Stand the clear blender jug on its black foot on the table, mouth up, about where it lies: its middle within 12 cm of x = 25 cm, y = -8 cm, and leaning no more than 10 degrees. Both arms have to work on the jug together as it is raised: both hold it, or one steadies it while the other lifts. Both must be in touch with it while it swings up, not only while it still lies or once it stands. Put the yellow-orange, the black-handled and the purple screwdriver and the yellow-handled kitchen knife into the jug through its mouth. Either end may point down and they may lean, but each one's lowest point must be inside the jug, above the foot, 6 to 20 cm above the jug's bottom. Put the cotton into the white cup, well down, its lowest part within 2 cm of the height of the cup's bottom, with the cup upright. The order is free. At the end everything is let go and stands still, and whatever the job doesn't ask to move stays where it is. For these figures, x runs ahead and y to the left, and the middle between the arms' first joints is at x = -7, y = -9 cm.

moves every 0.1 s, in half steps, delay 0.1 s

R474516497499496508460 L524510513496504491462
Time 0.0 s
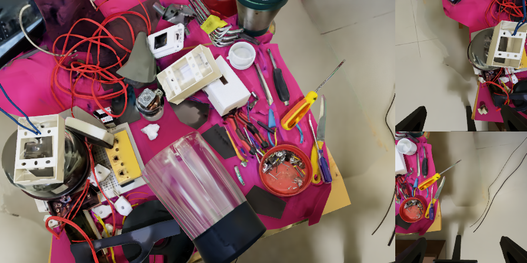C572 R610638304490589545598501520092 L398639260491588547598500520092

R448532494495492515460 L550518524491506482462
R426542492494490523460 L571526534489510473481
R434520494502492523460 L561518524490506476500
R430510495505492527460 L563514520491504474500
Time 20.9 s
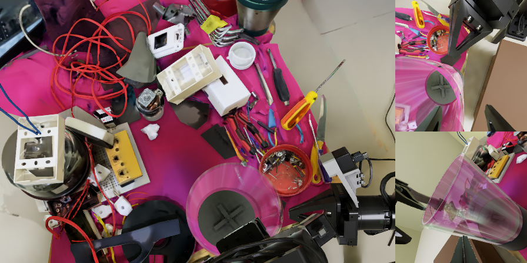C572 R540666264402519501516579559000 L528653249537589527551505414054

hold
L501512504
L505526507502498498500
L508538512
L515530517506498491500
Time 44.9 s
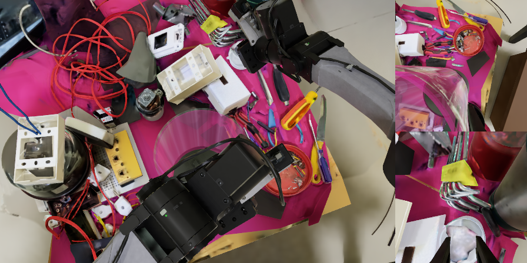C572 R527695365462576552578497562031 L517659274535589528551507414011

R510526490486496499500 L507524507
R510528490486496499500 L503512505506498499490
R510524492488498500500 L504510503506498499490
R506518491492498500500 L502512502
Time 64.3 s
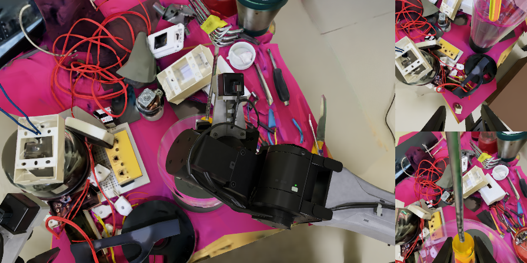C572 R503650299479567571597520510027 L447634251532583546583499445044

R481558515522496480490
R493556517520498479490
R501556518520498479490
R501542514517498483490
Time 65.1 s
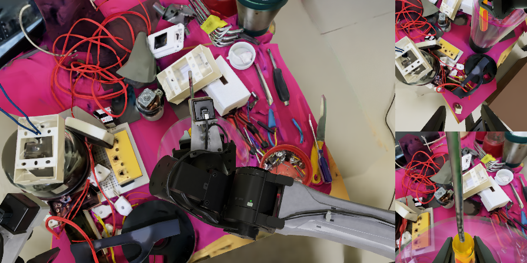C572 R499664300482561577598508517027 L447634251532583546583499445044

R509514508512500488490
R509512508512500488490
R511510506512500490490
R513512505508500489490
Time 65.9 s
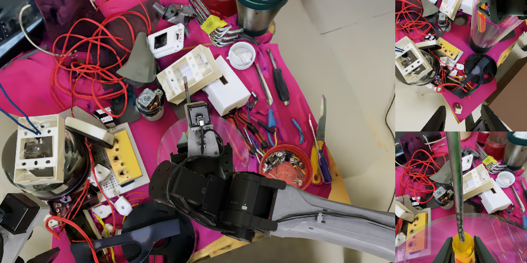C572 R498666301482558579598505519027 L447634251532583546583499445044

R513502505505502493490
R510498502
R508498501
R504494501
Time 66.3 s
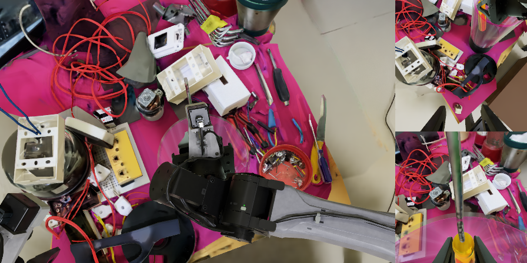C572 R500667301484557581598501518027 L447634251532583546583499445044

R502492500
R502494500
R500494500
R500494498
R500494500
R500494498
R500494498
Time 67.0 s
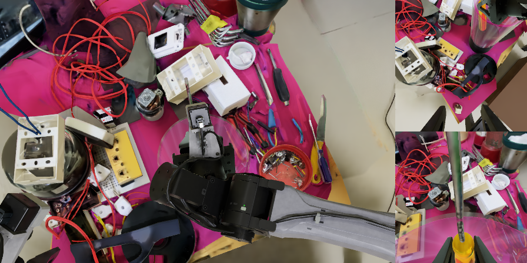C572 R500667301484557581598501518027 L447634251532583546583499445044

hold
hold
hold
hold
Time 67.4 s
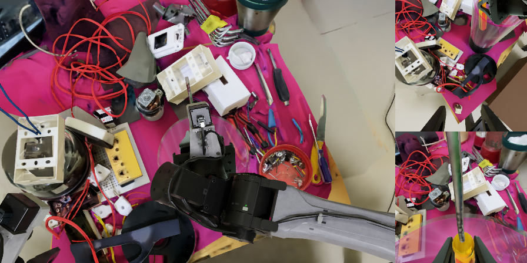C572 R500666301484556581598501518027 L447634251532583546583499445044

R500502500498500500514
R500502500498500500512
R500502500498500500511
hold
hold
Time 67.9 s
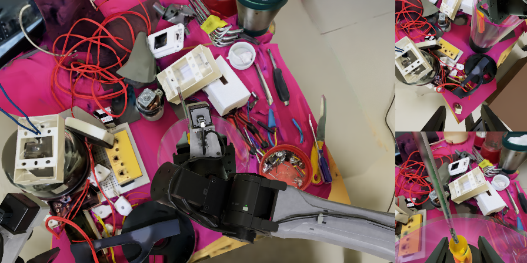C572 R500666301484556581598502518038 L447634251532583546583499445044

hold
R506460491
R511416484496500497500
R537390485
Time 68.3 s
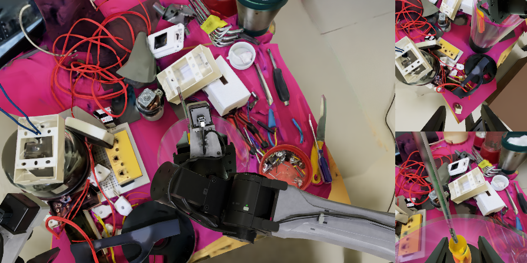C572 R500661301484556581598502518038 L447634251532583546583499445044

R568394486
R593452505494498489500
R596486528494498487500
R590518543492496486500
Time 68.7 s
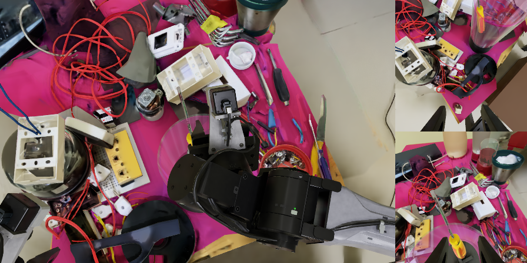C572 R510643299481555582598506519038 L447634251532583546583499445044

R575538557492496488500
R558544558493492493500
R549542556493490497500
R545544555494488499500
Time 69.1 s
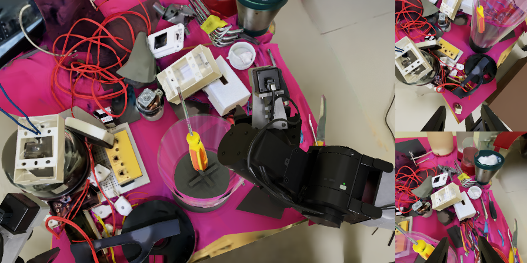C572 R524646307487558581599500517038 L447634251532583546583499445044

R540546556495488503500
R539552554497488504500
R529562550497488504500
R523568549497488504500
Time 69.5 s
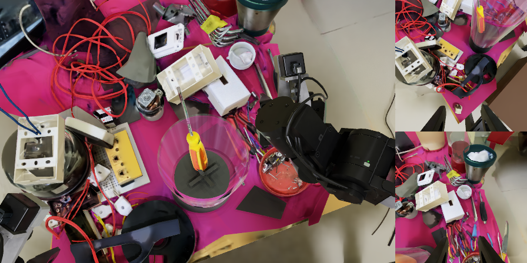C572 R536654316487560579599498517038 L447634251532583546583499445044

R520572546497488506500
R516576544499488506500
R515576541500488508500
R511574541500488508500
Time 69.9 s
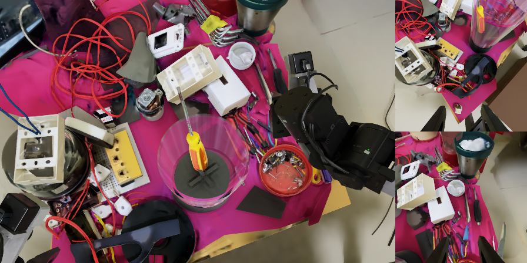C572 R543667321488563577598497518038 L447634251532583546583499445044

R509572540502488509500
R508574542502488509500
R508582542502488509500
R510590543501490506500
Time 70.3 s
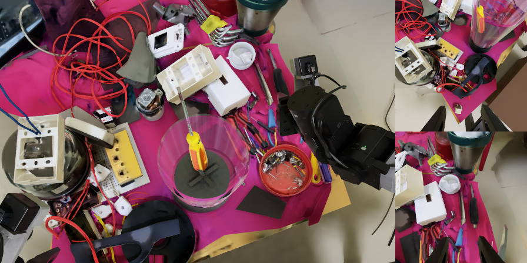C572 R548676326485562577598498520038 L447634251532583546583499445044

R510598543499490504500
R509602538497490504500
R505580529497490504500
R501568525499490504500
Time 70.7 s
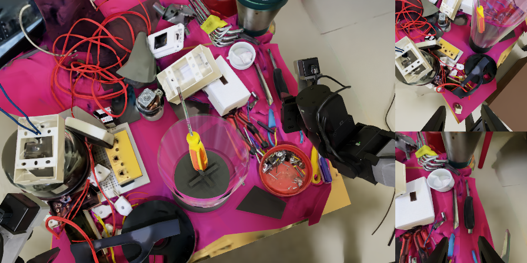C572 R552688330485563576598499520038 L447634251532583546583499445044

R499560524499490504500
R502564521497490504500
R507568518496490501500
R506564513496492501500
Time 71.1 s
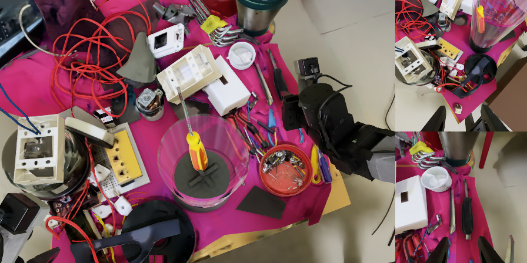C572 R554692333484562577598500521038 L447634251532583546583499445044

R502556511496492501500
R500554508496492501500
R503554507496492501500
R507556507496492501500
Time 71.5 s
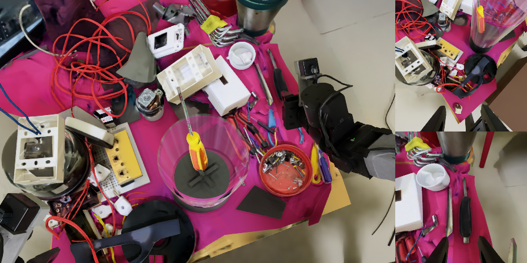C572 R554695335483562577598500522038 L447634251532583546583499445044

R507558507494494501500
R505550505494494501500
R500544502496494501500
R500540500496492501500
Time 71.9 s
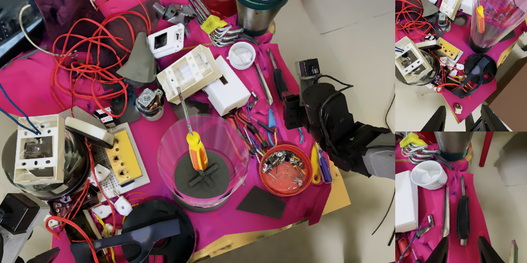C572 R555697336483562577598500522038 L447634251532583546583499445044

R500540500496494499500
R500542498494494499500
R502542498494494499500
R503538496494494499500
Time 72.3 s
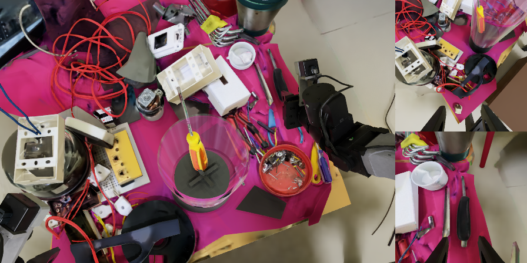C572 R555699336482562576597500523038 L447634251532583546583499445044

R500522498
R496504501
R495496503
hold
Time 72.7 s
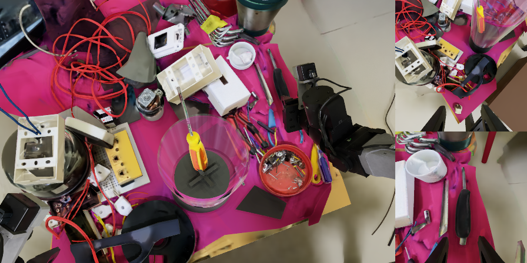C572 R555702336480563575597500525038 L447634251532583546583499445044

hold
hold
hold
R501512506
R498526512500504500500
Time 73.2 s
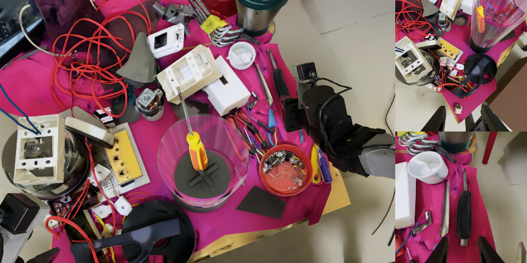C572 R555702336480563575597501525038 L447634251532583546583499445044

R497536518
R492532521
R491518525504504503500
R489502526505504505500
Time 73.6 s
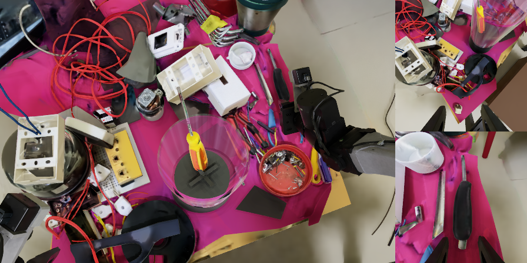C572 R556711336482566573597499524038 L447634251532583546583499445044

R487494528507504505500
R487488528509504506500
R487490528507504505500
R489494526507506505500
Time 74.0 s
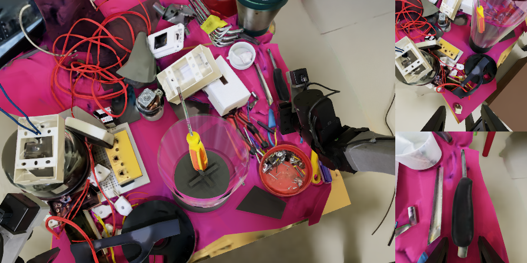C572 R555713338482566573597499524038 L447634251532583546583499445044

R491496525505506505500
R494500521504506503500
R497500516
R500500512
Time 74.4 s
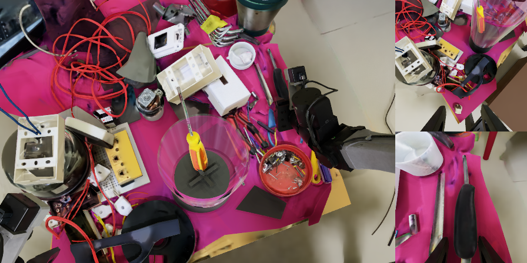C572 R553713340481564575597500524038 L447634251532583546583499445044

R500500508
R502500509
R503500507
R506500503
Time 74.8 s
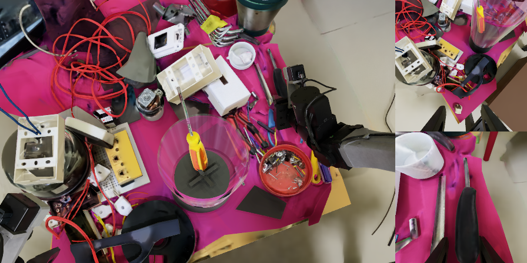C572 R553713341481563575597501524038 L447634251532583546583499445044

R506500501
R504500501
hold
R502500498500500500462
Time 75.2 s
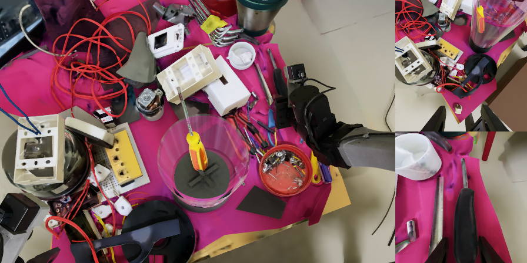C572 R553713341483563575598500522038 L447634251532583546583499445044

R500500498500500500462
R500500498500498500474
R500500498500498500473
R500500498500498500473
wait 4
R499472496500500502490
R497444493
R488406475490504510490
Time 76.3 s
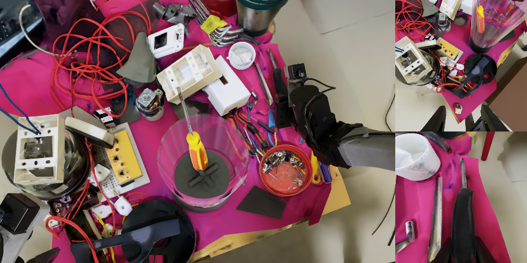C572 R554713341484564575598500522028 L447634251532583546583499445044

R477370459484506519490
R459342449480510531490
R458372462487506528490
R453386444480506529490
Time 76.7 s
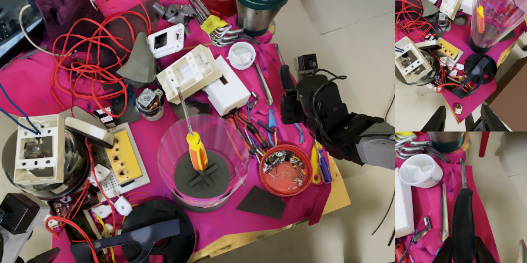C572 R553694337482568571598510516028 L447634251532583546583499445044

R457400427471506527490
R453382414463508532490
R446352410466510538490
R460382431476508532490
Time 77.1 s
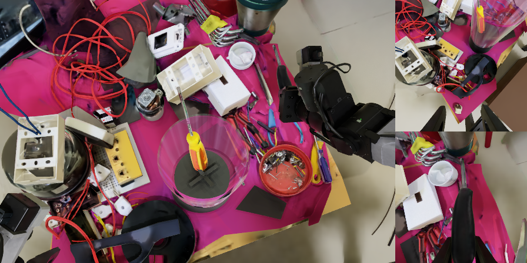C572 R547681329477575562597523509028 L447634251532583546583499445044

R466394422472510529490
R466404410464510528490
R454386396459512533490
R447368390458512539490
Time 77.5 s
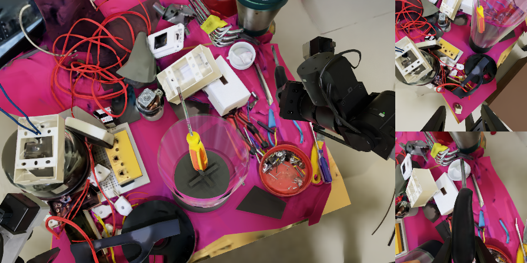C572 R542667320471580553594535499028 L447634251532583546583499445044

R453370383456514539490
R460380378453514536490
R462390375449514533490
R460400375447512531490
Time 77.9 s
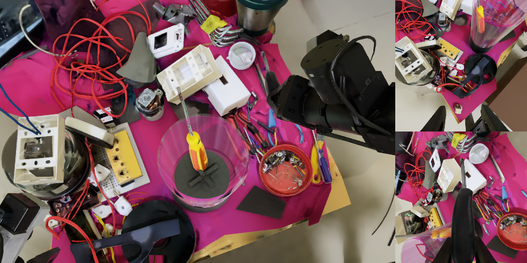C572 R533645307458580542584552485028 L447634251532583546583499445044

R456414376444512528490
R452430375441512523490
R451438373441512523490
R470464401455510514490
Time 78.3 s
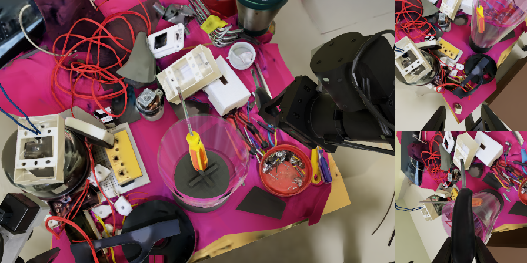C572 R525630293447580529573560468028 L447634251532583546583499445044

R491488431466506506490
R503502460478504500490
R501502474486500499490
R496496479491498502490
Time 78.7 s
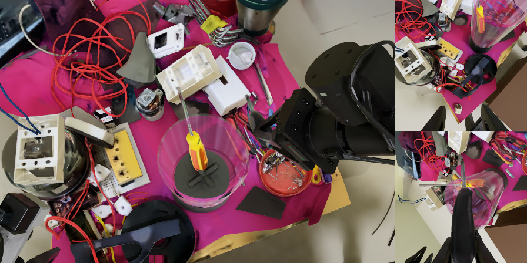C572 R524629287447582521571557458028 L447634251532583546583499445044

R493492480495496503490
R493490482497496504490
R494492487
R496498491
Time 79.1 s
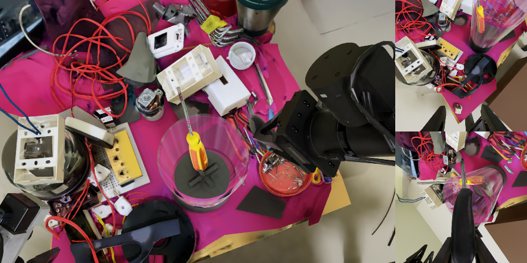C572 R524628285446582519570557457028 L447634251532583546583499445044

R497502495
hold
hold
hold
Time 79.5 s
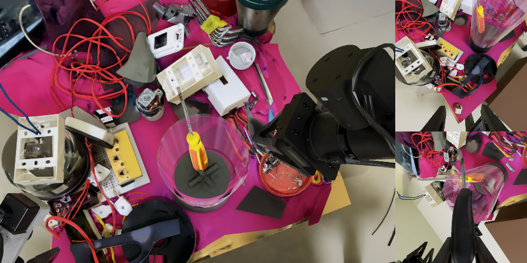C572 R523628284445582518571557458028 L447634251532583546583499445044

hold
hold
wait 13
R482492478487504506490
R462486454471510511490
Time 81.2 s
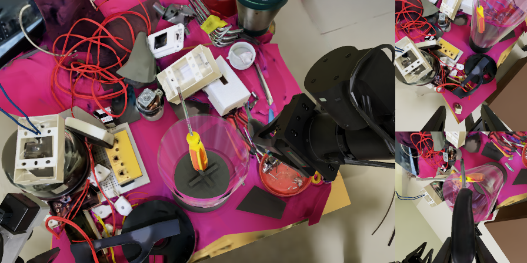C572 R523628284446582518571556457028 L447634251532583546583499445044

R465484457473508511490
R465498459466510510490
R470514466458514508490
R463536479450516505490
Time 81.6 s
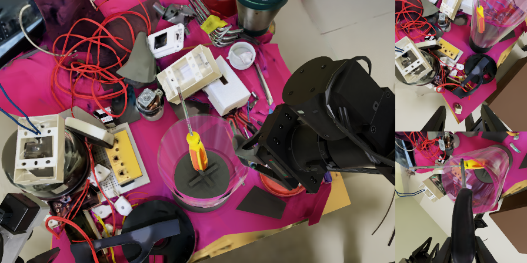C572 R517629278443582509566552446028 L447634251532583546583499445044

R457554490446516504490
R455570504445514502490
R454574518447514502490
R465548524460512507490
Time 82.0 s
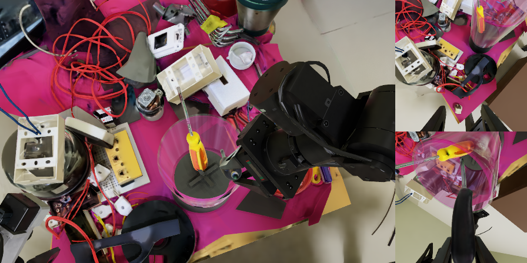C572 R511641276446584491563534430028 L447634251532583546583499445044

R469542527464512507490
R472536521466510508490
R472538521466510506490
R480530519473508505490
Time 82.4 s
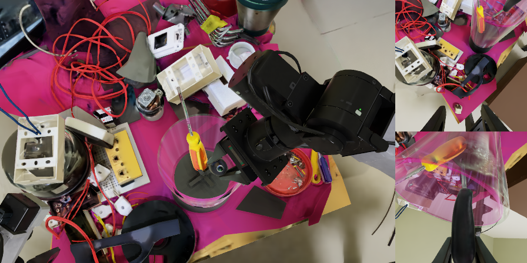C572 R507649280445582482559522422028 L447634251532583546583499445044

R483526515475506503490
R485518514477506504490
R487518514479506504490
R487514516481506505490
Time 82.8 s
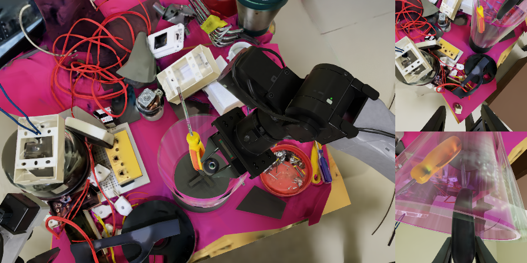C572 R505655281446580476557514419028 L447634251532583546583499445044

R489506514482506507490
R492506513483504505490
R492508511483504505490
R493510513483504503490
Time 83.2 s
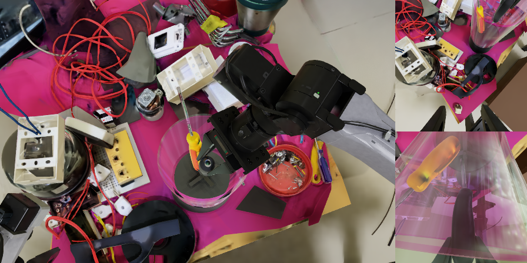C572 R504657283445579472555509417028 L447634251532583546583499445044

R493506513485504505490
R496500511489504506490
R497492507491504506490
R499492506491502504490
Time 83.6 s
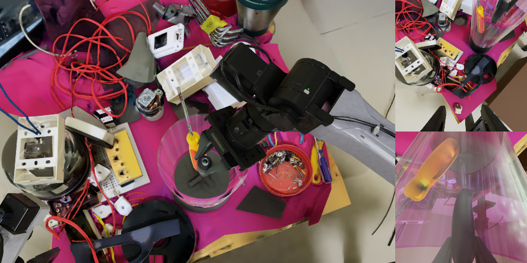C572 R503659284445578471554508416028 L447634251532583546583499445044

R501494504491502502490
R501494504491502502490
R503492505491502502490
R503492505493502503490
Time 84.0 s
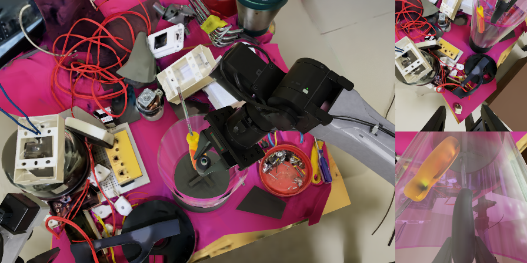C572 R502659284444577470554506416028 L447634251532583546583499445044

R504490503
R502492498
R501494496
R501498496
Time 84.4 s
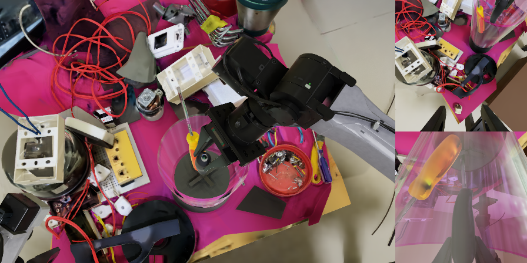C572 R502658285442576469553506416028 L447634251532583546583499445044

hold
hold
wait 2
R502500498500500500514
R500500498500500500512
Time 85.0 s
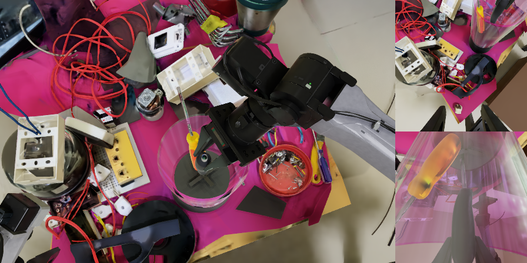C572 R502658285442576469553506416028 L447634251532583546583499445044

R500500498500500500511
hold
hold
hold
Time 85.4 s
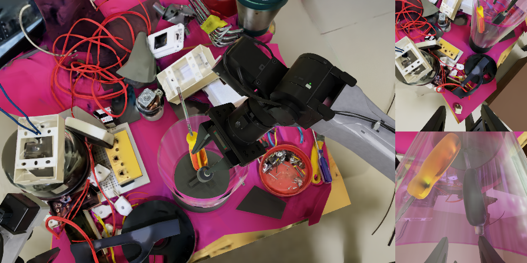C572 R502658284442576469553506416039 L447634251532583546583499445044

R527476499515494495500
R552450495530486491500
R576434496543482488500
R594432497552478485500
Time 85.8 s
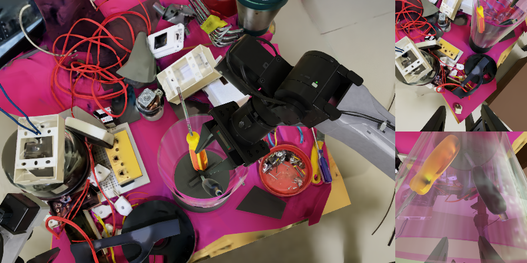C572 R505653285444578472556511418039 L447634251532583546583499445044

R608454498555476480500
R614468501559474480500
R613494505561472481500
R612520509559472477500
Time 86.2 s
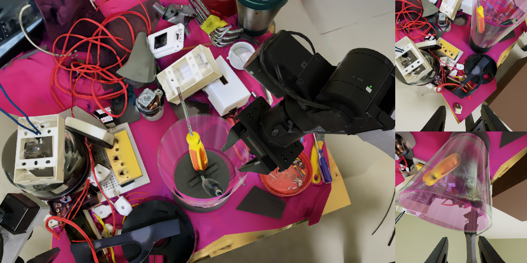C572 R520648282453587484566522428039 L447634251532583546583499445044

R598538520561472481500
R581544534564472486500
R554530539554478492500
R546526545556478494500
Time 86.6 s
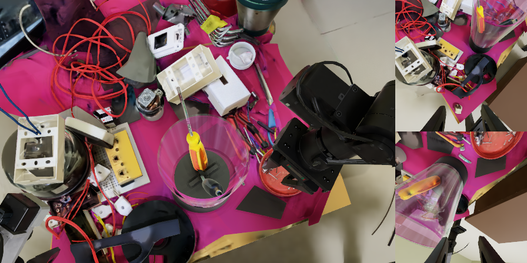C572 R535656279465593494578526442039 L447634251532583546583499445044

R548532548558478495500
R547532541550482493500
R549530542554482494500
R546532545558480495500
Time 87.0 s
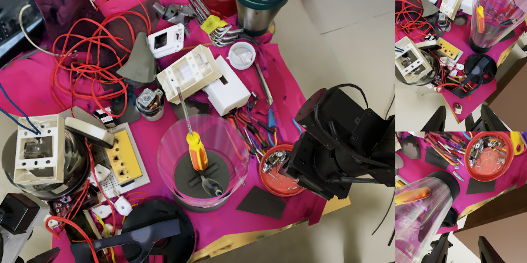C572 R542663280468595506584531455039 L447634251532583546583499445044

R545532541552484495500
R545532543552482494500
R544534547556480494500
R541532544552484494500
